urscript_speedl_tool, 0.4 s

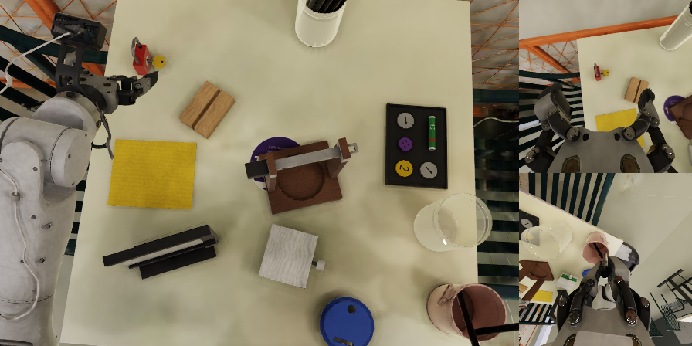R 422 674 -54, 14 99 -2, 38 -8 -92, 9. L -241 720 356, 17 59 79, 98 1 -21, 120. Camera 915, 0 97 23, 100 0 0

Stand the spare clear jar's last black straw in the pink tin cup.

speedl(in_tool([-0.003, -0.002, 0.027, 0.00, 0.00, 0.00]), a=5) # right
rq_move(250) # right
speedl(in_tool([0.000, 0.000, 0.000, 0.00, 0.00, 0.00]), a=5) # left
rq_move(0) # left
